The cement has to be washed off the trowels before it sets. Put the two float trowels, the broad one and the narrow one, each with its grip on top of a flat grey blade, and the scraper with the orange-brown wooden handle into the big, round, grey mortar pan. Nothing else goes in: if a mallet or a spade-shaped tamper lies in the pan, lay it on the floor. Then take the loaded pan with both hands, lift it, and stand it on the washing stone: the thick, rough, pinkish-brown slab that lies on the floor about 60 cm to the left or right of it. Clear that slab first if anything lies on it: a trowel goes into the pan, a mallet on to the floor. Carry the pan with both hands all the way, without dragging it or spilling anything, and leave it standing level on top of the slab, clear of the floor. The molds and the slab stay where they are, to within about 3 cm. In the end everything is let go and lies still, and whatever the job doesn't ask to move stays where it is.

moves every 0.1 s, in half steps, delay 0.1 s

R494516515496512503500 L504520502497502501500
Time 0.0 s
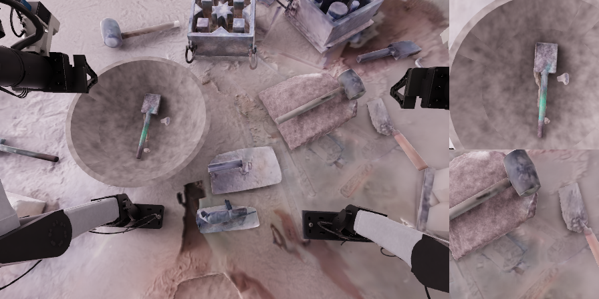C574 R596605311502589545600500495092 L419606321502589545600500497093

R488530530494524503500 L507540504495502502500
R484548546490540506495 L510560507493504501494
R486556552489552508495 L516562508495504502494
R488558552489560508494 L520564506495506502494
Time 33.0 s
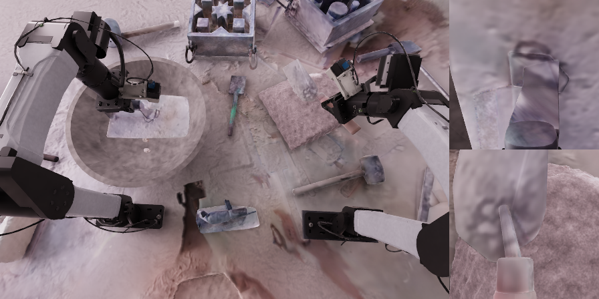C574 R568651329464582545582505557024 L433640321510599501498501400026

R442528510490502497490 L444550536494520499490
R443526517493502496490 L456566536496516500490
R442518524496502495490 L467576532496514500490
R441514525497502496490 L482588522494512499490
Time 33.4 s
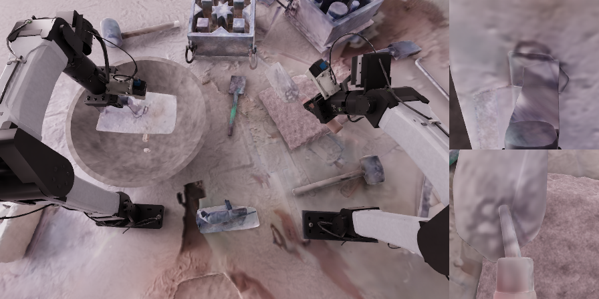C574 R556652329461583541579508560024 L424646329510599503492504400026

R444514524498502495490 L490602506488508498490
R465516520498506495490 L497586489483506498490
R477518517497506494490 L500580482483504498490
R484518517497506494490 L504574484488504498490
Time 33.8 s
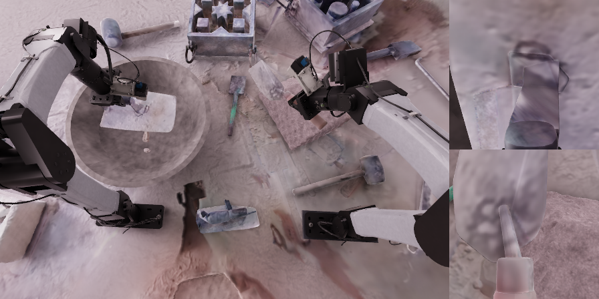C574 R547652331459582539577509563024 L422657333510599503489504401026

R483518518499506493490 L504576484488502498490
R487518516499506493490 L505572478485502499490
R495518513499506493490 L505564478485502499490
R502516513499506493490 L506558476488502498490
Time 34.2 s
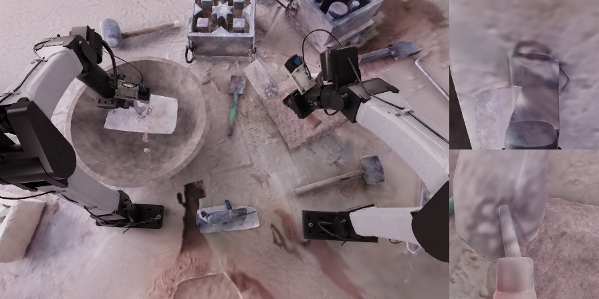C574 R544652332459582539577509563024 L422662334510599503489504401026

R507516513499506493490 L504556475488502498490
R507516513499506493490 L505554473485502499490
R507518513499506493490 L504552475485502499490
R507518513499506493490 L504554475488502498490
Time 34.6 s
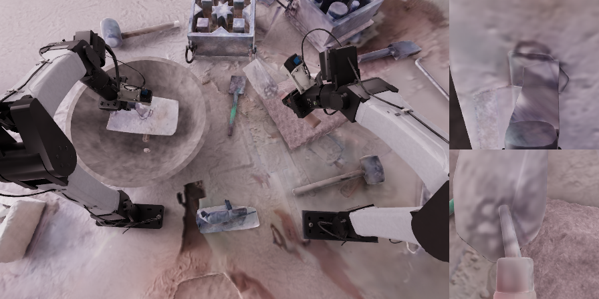C574 R544653333460583539578508562024 L422666334510599503489504401026

R505516507498504495490 L505552473488502498490
R503508506 L505546473487502500490
R500502504 L505540473487502500490
L504538475488502498490
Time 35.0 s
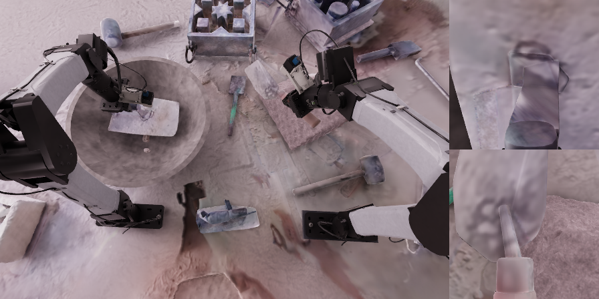C574 R545654334462584539579507561024 L422667334510599503489504401026

L505538473488502498490
L505536473488502498490
L505536473487502500490
L504528480489502499490
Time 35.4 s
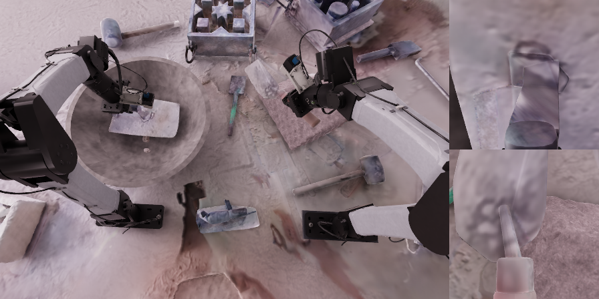C574 R544654334462584539579507561024 L423670332510599500489501401026

L504516488494500499490
L503506495
hold
hold
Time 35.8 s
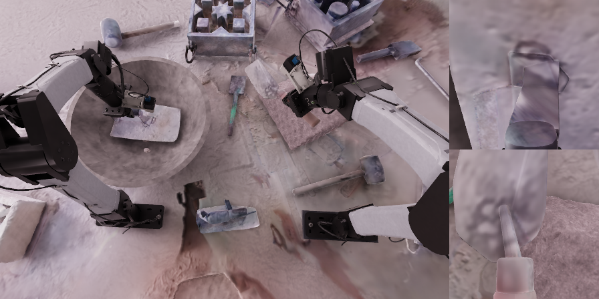C574 R544654334462584539579507561024 L423672330511599497488499401026

hold
R485500499 L500500500500500500521
R471500498 L500500500500500500521
R454500498501502503490 L499476502500500500517
R449500498 L497450501
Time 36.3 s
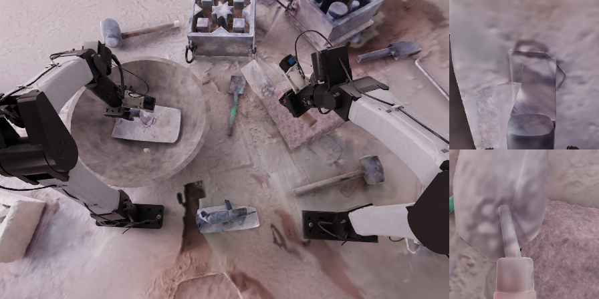C574 R540654333461583539578507563024 L423672330511599497488498401045

R454500498498506504490 L498420504
R462500500498506504490 L500398513509500500500
R467502503499506502490 L500388513513500500500
R458502502499506502490 L514402496515498501507
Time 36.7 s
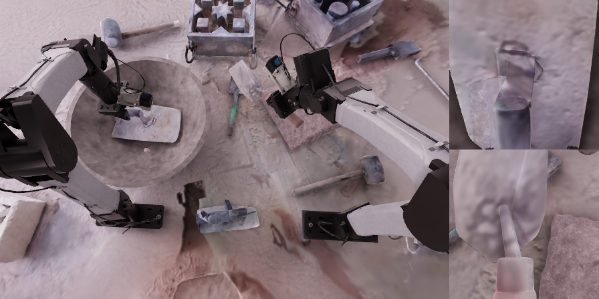C574 R531654333459582539577509563024 L423661328512599492488493401045

R450502500499506502490 L529420475513496500507
R445500500499506502490 L542442452509494500508
R447500501499508502490 L554460438505492498505
R446500503501508503490 L557480426501490498508
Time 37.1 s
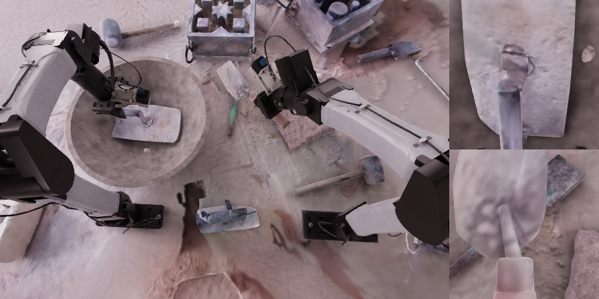C574 R521654333457582539577510563024 L428652322511599498489499401056

R448500504501508503490 L556486425499488497506
R447502501499508502490 L556488425499488497508
R448502504499508502490 L555490427500486496505
R446500503501508503490 L555490427499486497507
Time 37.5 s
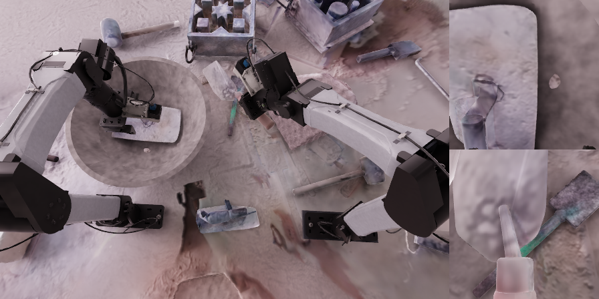C574 R510654332455581539577513563024 L437651310512599498491499400066

R448500504501508503490 L555492427499486497505
R448500504501508503490 L555492427499486497506
R447500506501508503490 L555494427499484497500
R447500506501508503490 L555494427499482497505
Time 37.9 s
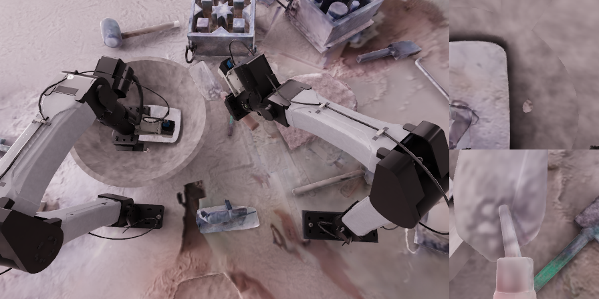C574 R499654332453579539577514562024 L446650299514599499493500400074

R445500505501506503490 L555496427499482497500
R445500505501506503490 L554496429496480498505
R445502505501506503490 L551496430496480498500
R448502504501508503490 L551498430496478498500
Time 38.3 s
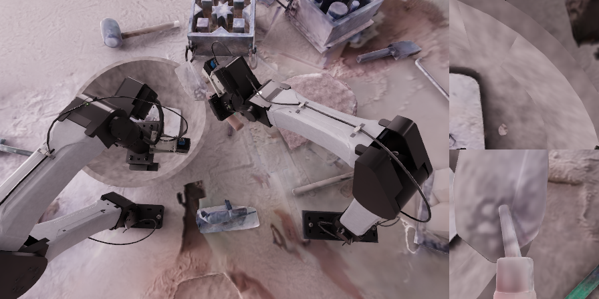C574 R488654332451578539576517562024 L457650288515599499494500400080

R448502504501508503490 L550498432498478499500
R447502506502508501490 L549498433497476501500
R447502506502508501490 L550500440500476500500
R448502504502508501490 L550500445502474501500
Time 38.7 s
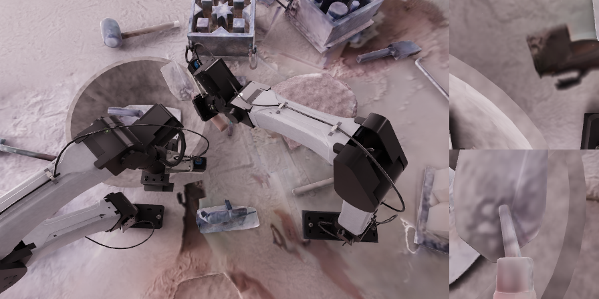C574 R477653332449576540576519562024 L467650275516599497496498400080

R449506502500506500490 L549500447504474502500
R451506503500506500490 L550500449504474502505
R450506505500506500490 L552500453504474502505
R450506505500508500490 L555498457506474501500
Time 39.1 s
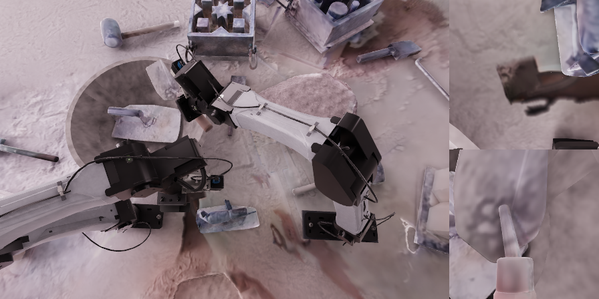C574 R466654331448575540576520562024 L476651264516599496500496400084

R450506505502508501490 L560492460508476498500
R470506505501506498490 L547484480509478496500
R478506504501506498490 L544480485508478493500
R480506508501506498490 L546480486508482493500
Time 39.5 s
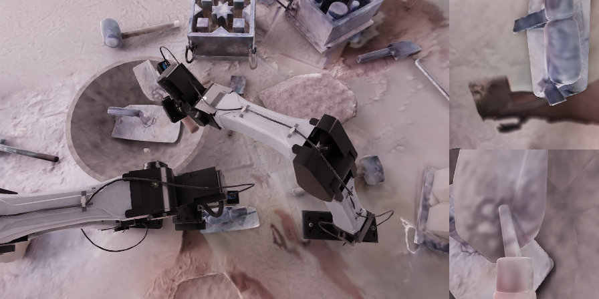C574 R458654331446574540576522561024 L482652257514599497506496400084

R477504508501506498490 L548480482508486493500
R482508504501506498490 L541482488508488493500
R487508502502506496490 L536482492509488491500
R493508505502506496490 L534480496509490491500
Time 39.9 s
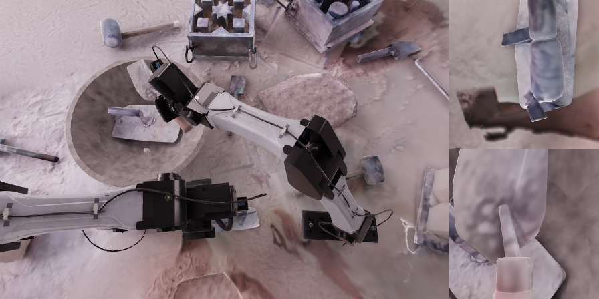C574 R453654331446574540576523561024 L487652252514599498509497401084

R494506506502506496490 L533480497508492493500
R497508505502504496490 L530480498508492493500
R497508505502504496490 L530482498509494491500
R497510505500504496490 L530480498509494491500
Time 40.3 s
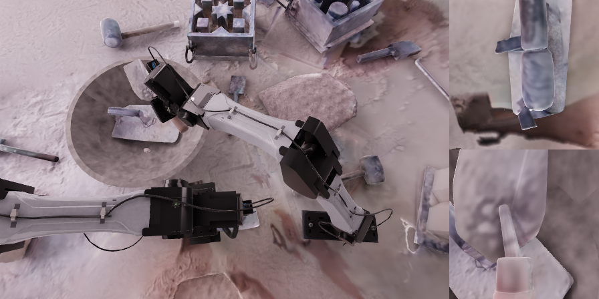C574 R451653331445573541576523561024 L489653250514599498511497401084

R497510505500504496490 L530480498509494491500
R500510504502504496490 L526480502506494492500
R504508505502504496490 L522480505506494492500
R507508504502504496490 L519480508506496492500
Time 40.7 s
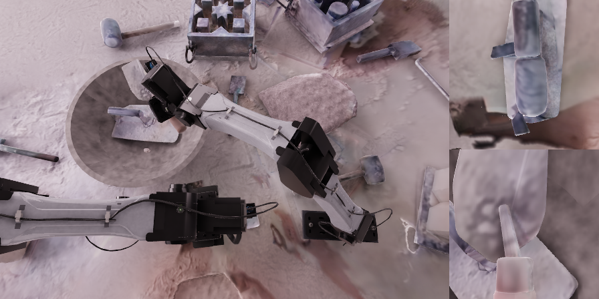C574 R450654331445573541576524561024 L491652249514599499512497401084

R506508506502504496490 L519480508508496493500
R507508504503504495490 L519482508508496493500
R508508506503504495490 L519482508508496493500
R507508504 L512486507506498494500
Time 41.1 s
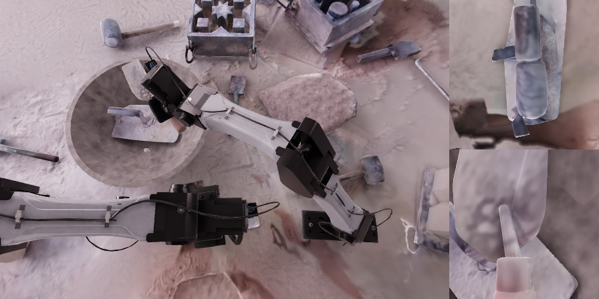C574 R450654331446573542577523560024 L492651250516599500513498401084

R505508503 L508492506505498496500
R504506502 L504496502
R503506499 L502496501
hold
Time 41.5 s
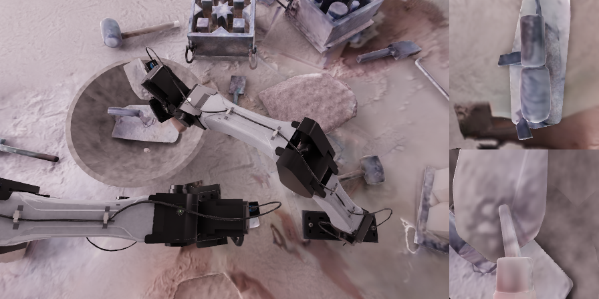C574 R451655332447574543578521559024 L493651250517599503514500401084

hold
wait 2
R502514508500492491490 L504516497
R503530515500486479490 L505532496500498500500
R504552522502478474490 L498558495
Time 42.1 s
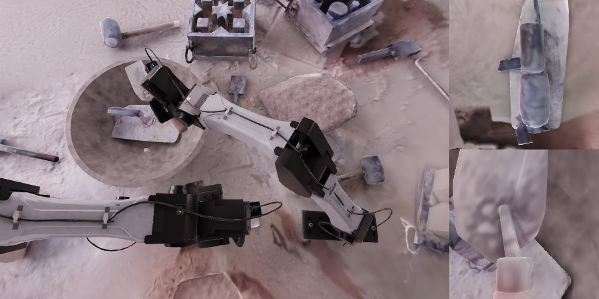C574 R451658332452578540577516562024 L497651250523597503514499401084

R504564527504474475490 L485584494499496511500
R506570523503478481490 L480596496500496513500
R507564524502484488490 L477594497500496516500
R505540516501490494490 L476572498501496514500
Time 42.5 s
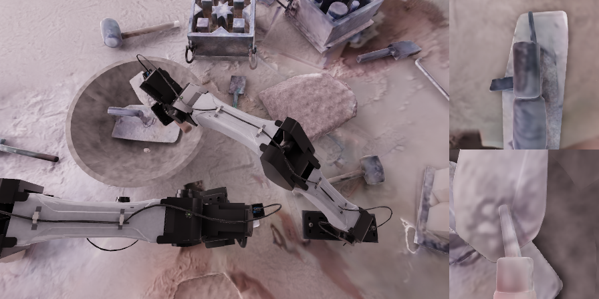C574 R452670334459584536573506568024 L498661249523597503516499401084

R500528513503492499490 L475566500501498514500
R496520512503494504490 L477562501501498512500
R501524507 L475564500500498513500
R511538501 L472560501500500513500
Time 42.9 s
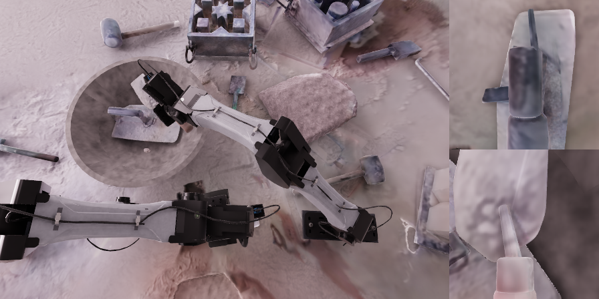C574 R450671335456581538571506570024 L499667249523597503517499401084

R514542499494496494490 L472552501500500513500
R514532499494498494490 L472548501500500513500
R513526500495498497490 L472546501501500512500
R513522500495498497490 L471546503501500512500
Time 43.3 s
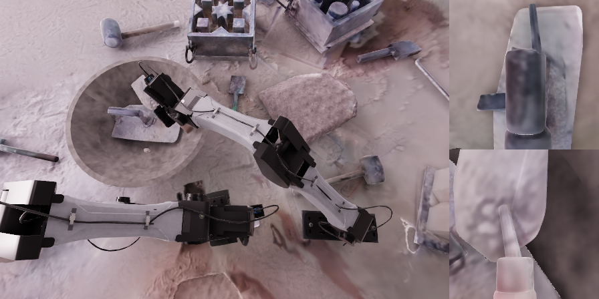C574 R450673335456582538571506570024 L500670249523597503517499401084

R512522499495498497490 L470546502501500512500
R513522500495498497490 L470544502500500513500
R511520501 L470538502500500513500
R509514500 L470532502501500512500
